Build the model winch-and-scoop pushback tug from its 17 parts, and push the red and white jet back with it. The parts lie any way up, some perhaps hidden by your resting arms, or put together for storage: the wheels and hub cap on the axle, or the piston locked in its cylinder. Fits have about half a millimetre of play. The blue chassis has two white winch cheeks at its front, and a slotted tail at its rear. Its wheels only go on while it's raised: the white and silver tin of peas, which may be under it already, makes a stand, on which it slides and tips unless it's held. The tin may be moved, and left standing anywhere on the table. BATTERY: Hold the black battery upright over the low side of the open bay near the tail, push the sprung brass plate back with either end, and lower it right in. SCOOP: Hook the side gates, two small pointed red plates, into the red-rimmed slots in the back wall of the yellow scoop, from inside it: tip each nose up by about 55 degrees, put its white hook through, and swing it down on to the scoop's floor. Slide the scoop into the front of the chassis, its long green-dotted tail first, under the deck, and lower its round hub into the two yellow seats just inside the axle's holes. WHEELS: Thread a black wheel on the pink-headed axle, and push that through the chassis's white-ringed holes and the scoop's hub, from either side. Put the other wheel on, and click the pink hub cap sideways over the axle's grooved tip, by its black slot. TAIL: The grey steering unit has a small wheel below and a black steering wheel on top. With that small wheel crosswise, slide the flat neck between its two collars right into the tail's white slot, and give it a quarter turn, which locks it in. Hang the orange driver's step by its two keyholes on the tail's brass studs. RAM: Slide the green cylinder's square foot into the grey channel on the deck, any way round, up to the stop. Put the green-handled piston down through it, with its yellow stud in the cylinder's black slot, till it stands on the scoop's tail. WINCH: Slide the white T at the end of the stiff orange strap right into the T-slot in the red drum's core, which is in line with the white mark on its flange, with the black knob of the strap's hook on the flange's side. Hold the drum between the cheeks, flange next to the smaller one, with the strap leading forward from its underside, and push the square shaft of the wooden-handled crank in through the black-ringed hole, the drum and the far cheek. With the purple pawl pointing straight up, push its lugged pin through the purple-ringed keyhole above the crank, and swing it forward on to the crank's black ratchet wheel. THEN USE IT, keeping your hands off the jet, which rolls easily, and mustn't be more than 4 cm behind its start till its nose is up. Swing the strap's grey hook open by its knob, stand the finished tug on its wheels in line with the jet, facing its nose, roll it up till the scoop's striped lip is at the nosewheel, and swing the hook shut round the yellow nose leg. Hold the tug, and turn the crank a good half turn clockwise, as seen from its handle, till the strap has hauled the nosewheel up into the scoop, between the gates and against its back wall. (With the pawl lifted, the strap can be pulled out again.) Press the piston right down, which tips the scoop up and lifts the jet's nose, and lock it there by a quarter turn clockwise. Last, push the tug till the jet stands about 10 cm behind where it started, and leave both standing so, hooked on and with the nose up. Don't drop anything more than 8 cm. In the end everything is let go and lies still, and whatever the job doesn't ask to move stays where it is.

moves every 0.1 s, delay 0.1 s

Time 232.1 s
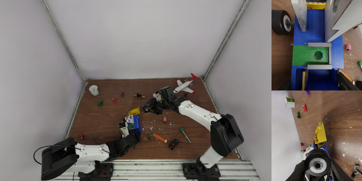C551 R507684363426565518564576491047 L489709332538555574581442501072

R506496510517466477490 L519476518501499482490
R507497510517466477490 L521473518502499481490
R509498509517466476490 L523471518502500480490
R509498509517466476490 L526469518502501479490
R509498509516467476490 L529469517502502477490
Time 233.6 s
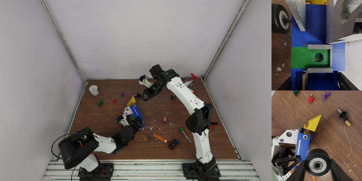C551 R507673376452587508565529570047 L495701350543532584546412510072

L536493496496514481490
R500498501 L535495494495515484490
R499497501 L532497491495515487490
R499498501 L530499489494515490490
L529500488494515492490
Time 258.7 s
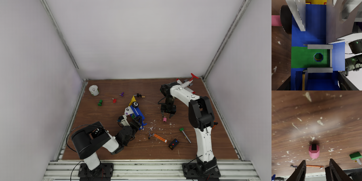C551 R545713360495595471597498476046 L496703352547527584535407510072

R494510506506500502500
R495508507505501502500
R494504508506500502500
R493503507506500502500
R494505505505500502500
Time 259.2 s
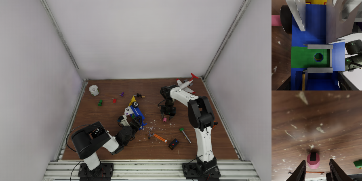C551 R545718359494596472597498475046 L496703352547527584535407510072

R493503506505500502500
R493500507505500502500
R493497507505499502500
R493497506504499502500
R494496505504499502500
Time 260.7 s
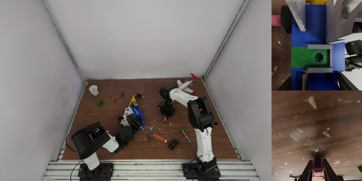C551 R544719360493597476597501475023 L496703352547527584535407510072

R500500500500500500492
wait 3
R500490500
R500481500
R494470501506498503490
R489463501512496506490
R480464501521493510490
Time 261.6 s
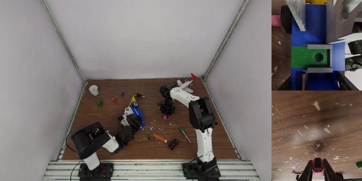C551 R543714362491598480597504476023 L496703352547527584535407510072

R472472503528491513490
R466480508533489516490
R461483516536488518490
R458482524539488519490
R456477528542488520490
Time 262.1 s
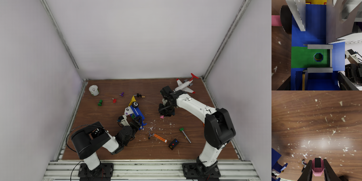C551 R534702359477597511597524491023 L496703352547527584535407510072

R454473529544487521490
R454469530545487522490
R453465531546488522490
R453460531547488522490
R452456530548488523490
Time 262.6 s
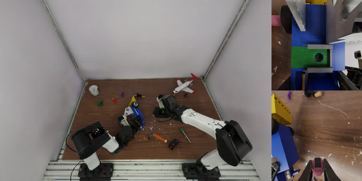C551 R521698362452576545588543521023 L496703352547527584535407510072

R453450528549488524490
R454446526550488525490
R455448523550488524490
R462453517544489521490
R468454511540490519490
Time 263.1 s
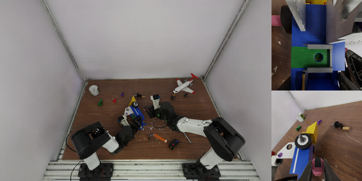C551 R504689370430532564570543556022 L496703352547527584535407510072

R480457506531493515490
R488466501522495511490
R494476498514497507490
R496486498510498505490
R497493498507498503490
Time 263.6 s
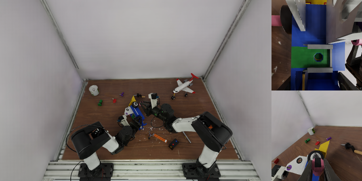C551 R500680372424510565563538568022 L496703352547527584535407510072

R497496497506498502490
R498499497504499501490
R499499498503499501490
hold
hold
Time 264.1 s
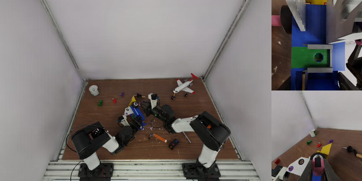C551 R499679371423505564561535571022 L496703352547527584535407510072

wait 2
R501502501
R501502501
R501502501
R501502501
R500502501
R499503500
R498505501
R497506502499501500490
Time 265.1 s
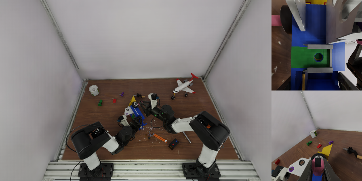C551 R498679371423504563561535572022 L496703352547527584535407510072

R496506502
R494503502500502501490
R493500502
R493498503501502502490
R493497505501503502490
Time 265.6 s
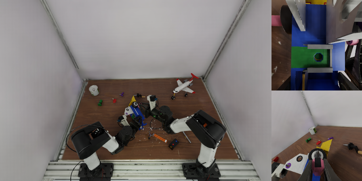C551 R497684371423508563561536571022 L496703352547527584535407510072

R494493505502503503490
R493492506502502503490
R493493506502502503490
R493494506502502503490
R493495505501502503490
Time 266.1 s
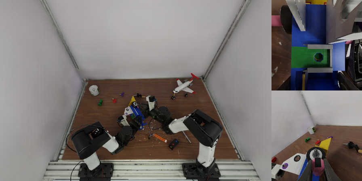C551 R496686372424507564562535570022 L496703352546527584536407510072

R494495503
R494495502
R495496502
R495496502
R495496502
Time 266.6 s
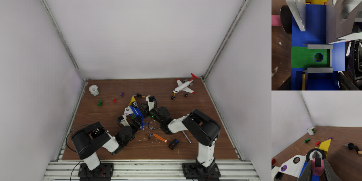C551 R495686372424507565563535569022 L496703352546527584536407510072

R495496502
R496496502
R498497501
R500498502
hold
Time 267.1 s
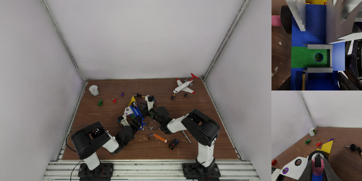C551 R494685372424505565562536569022 L496703352546527584536407510072

hold
hold
hold
hold
hold
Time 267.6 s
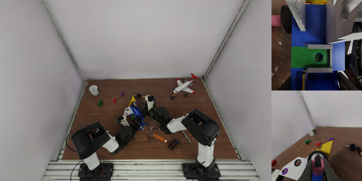C551 R494685373425506565563536569022 L496703352547527584536407510072

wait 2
R500499501
R499499501
R498499501501499500490
R498500502
R498501501
R498503501
R497504501
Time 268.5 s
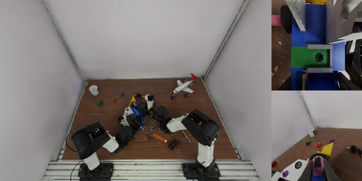C551 R493684373425505565562536569022 L496703352547527584536407510072

R497504502
R497503502
R497502501
R497501501
R498500501
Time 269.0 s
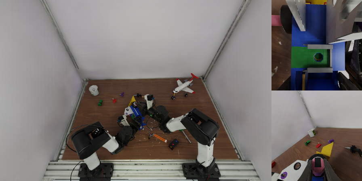C551 R493684374425505566563536569022 L496703352547527584536407510072

R498500501
R498501501
R497500501
R498501501
R498502501
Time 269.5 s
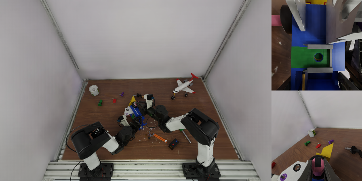C551 R492684375425505566563536569022 L496703352547527584536407510072

R498502500
R498501500
R498501499
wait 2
R498501501
R497500502
R495500503
R495500504
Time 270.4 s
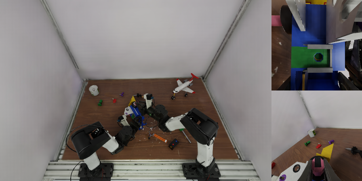C551 R492684375424505565562536569022 L496703352546527584536407510072

R497500503
hold
hold
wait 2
R500500500
R500500500500500500516
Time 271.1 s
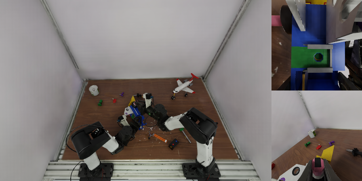C551 R491683376424505565562536570022 L496703352546527584535407510072

R500500500500500500516
R501500500500500500512
hold
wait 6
R507499494
R513499488
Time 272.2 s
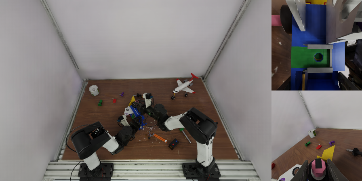C551 R490684376424505565562536570037 L496703352547527584536407510072

R528496481497502498500
R539485477496503497500
R553473479492507493523 L500495499500500501490
R561474480486510488523 L500491498499500502490
R568484480479513482512 L500491494497502509490
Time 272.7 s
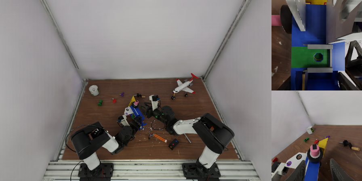C551 R504679369427512567566537565054 L496703352547528584536407511072

R572501479472514477500 L500491491496504515490
R575516478466515473500 L503498485495507523490
R576519477463515472500 L505504482493510530490
R578518472462515471500 L505510480492511535490
R579516467462515472500 L502513479492512538490
